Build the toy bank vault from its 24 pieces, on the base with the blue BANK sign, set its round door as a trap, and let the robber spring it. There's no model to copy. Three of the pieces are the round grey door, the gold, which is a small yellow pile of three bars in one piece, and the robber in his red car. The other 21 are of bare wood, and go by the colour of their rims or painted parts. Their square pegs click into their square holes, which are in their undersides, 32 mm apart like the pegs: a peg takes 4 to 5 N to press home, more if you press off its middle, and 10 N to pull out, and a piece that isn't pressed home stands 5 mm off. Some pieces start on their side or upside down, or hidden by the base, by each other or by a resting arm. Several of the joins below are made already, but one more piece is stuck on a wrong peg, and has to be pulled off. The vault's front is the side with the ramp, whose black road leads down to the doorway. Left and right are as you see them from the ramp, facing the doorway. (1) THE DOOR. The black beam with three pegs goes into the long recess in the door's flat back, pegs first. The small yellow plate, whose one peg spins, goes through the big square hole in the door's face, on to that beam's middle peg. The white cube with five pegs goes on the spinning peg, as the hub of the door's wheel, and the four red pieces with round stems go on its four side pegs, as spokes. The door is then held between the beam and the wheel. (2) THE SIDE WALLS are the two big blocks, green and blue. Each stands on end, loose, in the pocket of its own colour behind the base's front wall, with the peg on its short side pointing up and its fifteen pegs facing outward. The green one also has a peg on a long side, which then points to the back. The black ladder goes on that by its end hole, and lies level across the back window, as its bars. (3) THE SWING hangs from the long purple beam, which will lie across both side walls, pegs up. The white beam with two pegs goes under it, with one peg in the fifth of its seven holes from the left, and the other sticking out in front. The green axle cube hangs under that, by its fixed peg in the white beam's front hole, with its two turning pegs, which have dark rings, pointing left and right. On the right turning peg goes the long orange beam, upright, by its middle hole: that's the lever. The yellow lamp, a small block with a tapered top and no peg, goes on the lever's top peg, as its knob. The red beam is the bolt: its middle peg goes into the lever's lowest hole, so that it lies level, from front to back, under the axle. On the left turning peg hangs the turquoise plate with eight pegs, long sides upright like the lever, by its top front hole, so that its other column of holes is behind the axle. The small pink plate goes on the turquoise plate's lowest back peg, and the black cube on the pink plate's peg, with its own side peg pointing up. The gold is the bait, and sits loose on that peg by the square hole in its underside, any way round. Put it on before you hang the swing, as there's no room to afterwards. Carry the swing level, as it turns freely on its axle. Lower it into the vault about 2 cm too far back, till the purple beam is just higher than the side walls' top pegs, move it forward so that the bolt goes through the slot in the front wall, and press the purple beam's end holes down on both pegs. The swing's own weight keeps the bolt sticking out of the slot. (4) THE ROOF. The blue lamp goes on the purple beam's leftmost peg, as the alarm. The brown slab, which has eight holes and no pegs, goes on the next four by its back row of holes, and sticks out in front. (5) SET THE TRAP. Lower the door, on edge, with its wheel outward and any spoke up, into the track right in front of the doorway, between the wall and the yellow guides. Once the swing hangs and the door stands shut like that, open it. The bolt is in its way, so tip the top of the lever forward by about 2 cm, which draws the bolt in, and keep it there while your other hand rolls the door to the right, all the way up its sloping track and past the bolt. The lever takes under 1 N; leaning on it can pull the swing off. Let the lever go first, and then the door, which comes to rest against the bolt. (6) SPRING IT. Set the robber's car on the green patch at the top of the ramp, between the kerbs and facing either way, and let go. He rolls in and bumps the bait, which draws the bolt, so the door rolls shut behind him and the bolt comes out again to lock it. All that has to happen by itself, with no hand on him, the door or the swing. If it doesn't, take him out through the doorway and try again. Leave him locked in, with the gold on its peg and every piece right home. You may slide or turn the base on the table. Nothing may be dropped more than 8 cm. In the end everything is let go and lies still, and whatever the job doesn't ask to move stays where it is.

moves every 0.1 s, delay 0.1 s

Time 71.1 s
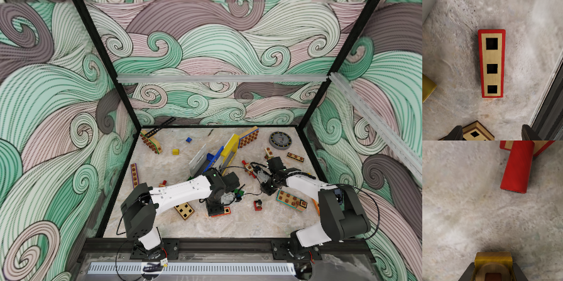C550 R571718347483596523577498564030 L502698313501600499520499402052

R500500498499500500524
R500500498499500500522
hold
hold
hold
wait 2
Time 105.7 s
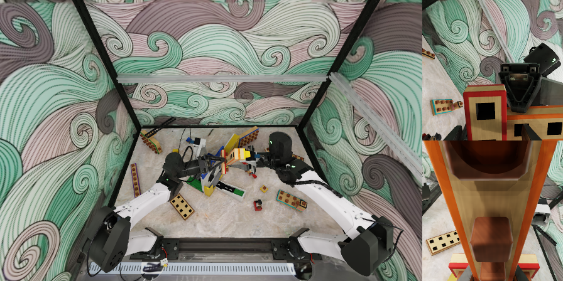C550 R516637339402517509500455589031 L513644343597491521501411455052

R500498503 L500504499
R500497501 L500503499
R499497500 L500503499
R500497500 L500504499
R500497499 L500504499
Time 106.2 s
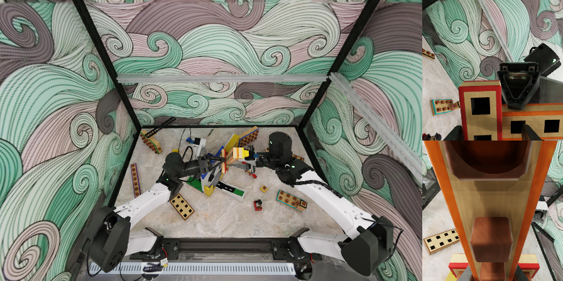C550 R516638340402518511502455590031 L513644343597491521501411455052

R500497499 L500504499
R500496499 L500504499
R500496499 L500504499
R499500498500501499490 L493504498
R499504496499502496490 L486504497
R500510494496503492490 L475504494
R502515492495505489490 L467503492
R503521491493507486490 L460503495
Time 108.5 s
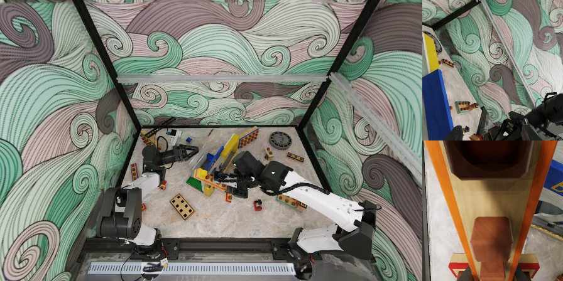C550 R516670325449584518514488598031 L486649360597491524502411454052

R512533487488514476490 L496498504
R512533486488514476490 L496499504
R514533485488513476490 L496499504
R515533484488513476490 L496499504
R515532483488513475490 L496499504
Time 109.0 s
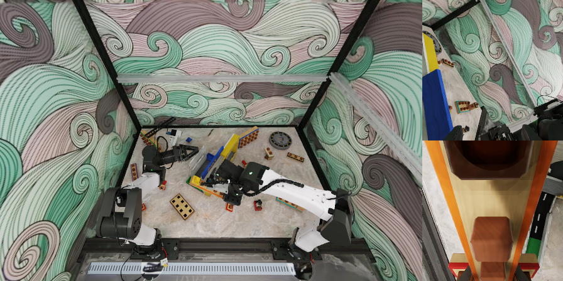C550 R517683320479597510528496596031 L486649360597491523502411454052

R515531483488513475490 L496499504
R515531483488512476490 L496499504
R517529483488511477490 L498501503
R517527483489510477490 L499501502
R517524483490509479490
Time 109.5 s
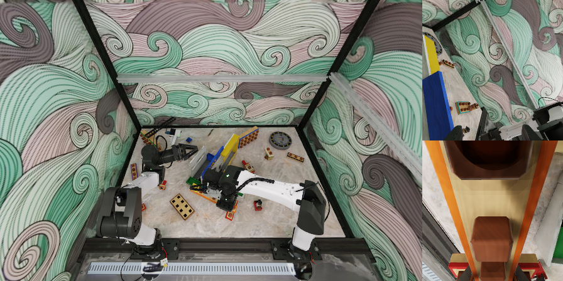C550 R517694316502600499539500592031 L485649361597491524503411454052

R516523483490508480490
R517522484490508481490
R517522485491507482490
R516522486492505485490
R515521487493504487490
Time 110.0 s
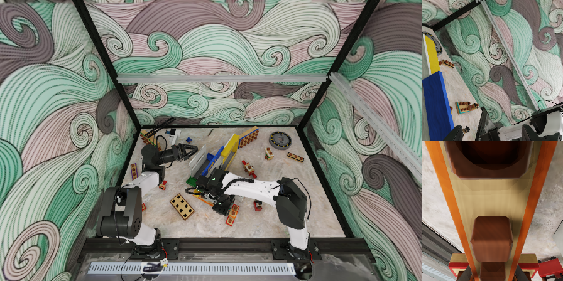C550 R518704313519598491548499588031 L485649361597491524503411454052

R515515488493502490490
R514515490494501491490
R514515490495501493490
R514514491495500493490
R515513490495500493490
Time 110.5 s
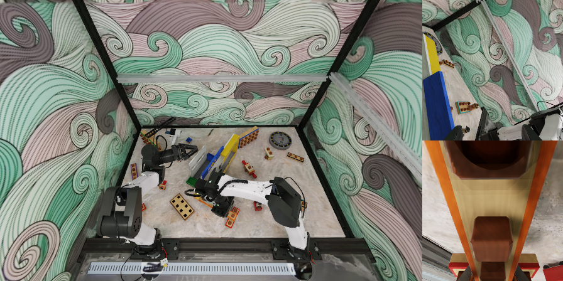C550 R519708312522597489550499586031 L485649361597491524503411455052

R513512491495500493490
R514512491495500493490
R514513491495500493490
R515513490495499493490
R515512490495499493490
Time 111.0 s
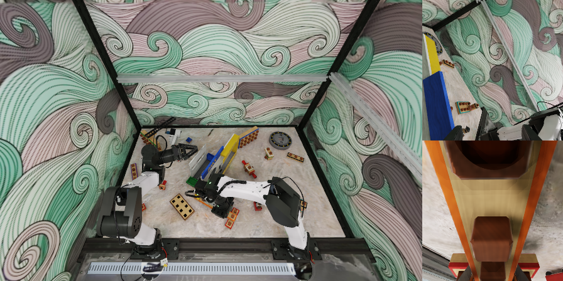C550 R518711312522597489551498586031 L485649361597491524503411455052

R515512490495499493490
R515512491494499493490
R515510491494500493490
R515509491494500493490
R516507491495500493490
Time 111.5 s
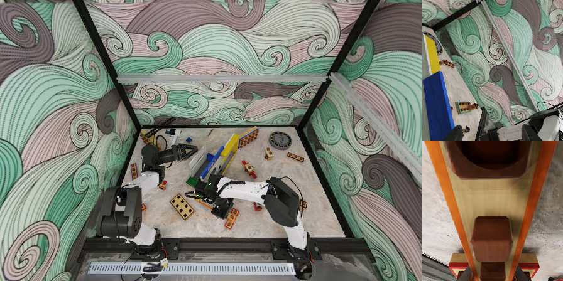C550 R518713312522597489551499586031 L485649361597491524503411455052

R516506491495499492490
R517506491495499492490
R516506491495499492490
R516505491495499492490
R516505491495499492490
R516505491495499493490
R516505491495499493490
R516505491495499493490
R516505491495499493490
R516504491495499493490
R515503491495500493490
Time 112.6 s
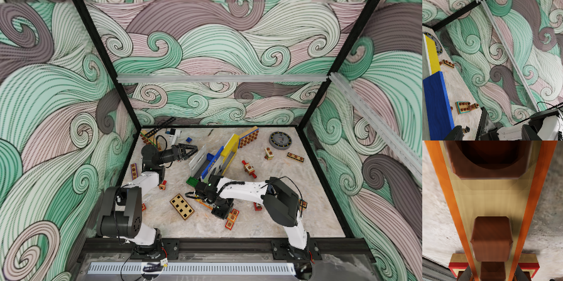C550 R519714312523597488551499586031 L485649361597491524503411455052

R512502493496500494490
R510501494497500495490
R510501495497500495490
R510501495497499495490
R510501495497499495490
R509500495497500496490
R509500495497500496490
R509500495497500496490
R509500495497499496490
R509500495497500496490
R508500496497499496490
R507500496498499496490
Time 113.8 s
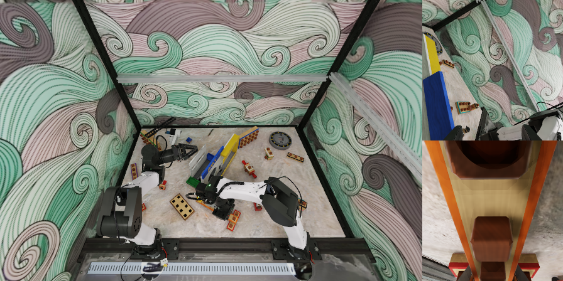C550 R520715311525596486551499586031 L485649361597491524503411455052

R507500497498499497490
R506500497498499497490
R506500497498499497490
R506500497498499497490
R506500497498499497490
R506500497498499497490
R505500498
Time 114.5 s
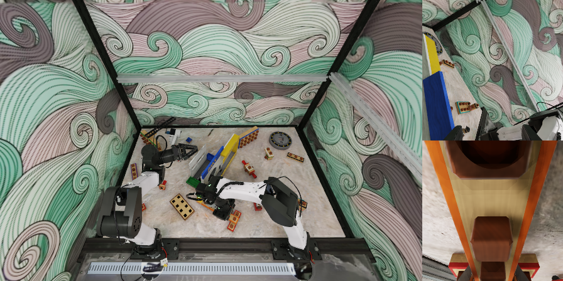C550 R521715310527595485551499586031 L485649361597491524503411455052

R503500498
R502500499
hold
R501500499500500500523
R501500499500500500523
R501500499500500500521
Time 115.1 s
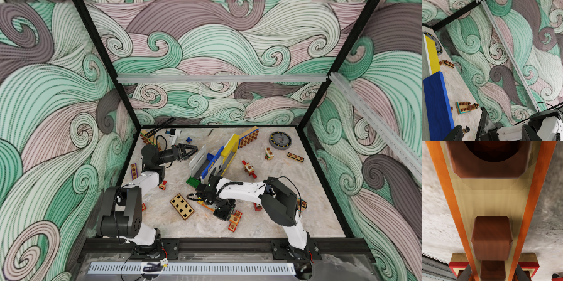C550 R522715310528595485550499586052 L485649361597491524503411455052

hold
hold
hold
hold
hold
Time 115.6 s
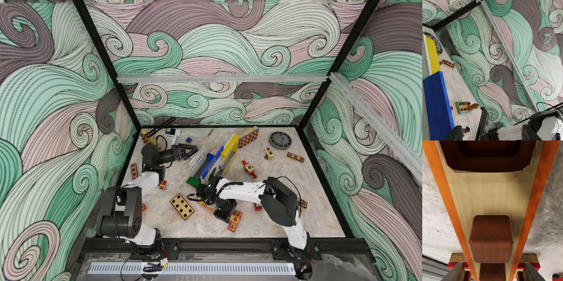C550 R522715310529595484550499586053 L485649361597491524503411455052

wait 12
R500491501
R500482501
R501469501
R500459501
R509455512502499501522
R519456523502499501522
R529466531503497500513
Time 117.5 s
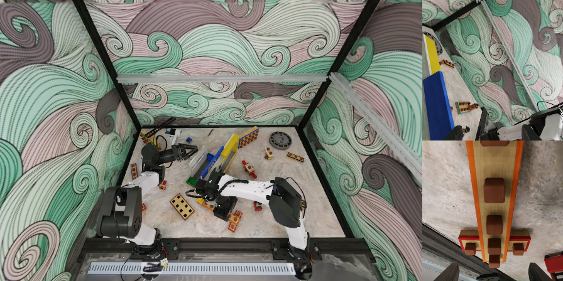C550 R522704311526596485550500587069 L485649361597491524503411455052

R534474538504497500500
R532481536504495499500
R533485534504493499500
R535488533504493498500
R537488533505493498500
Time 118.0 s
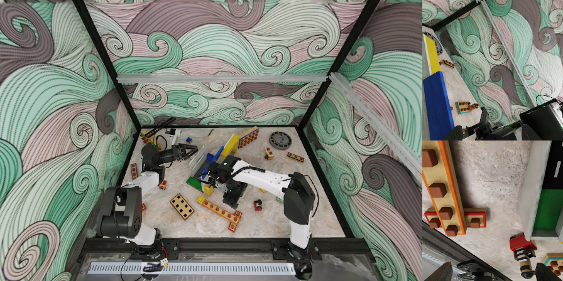C550 R532696323523597489549498587076 L485649361597491524503411455052

R539489532505493497500
R540490531505492497500
R541491530505492497500
R542491530505493497500
R541492530506493497500
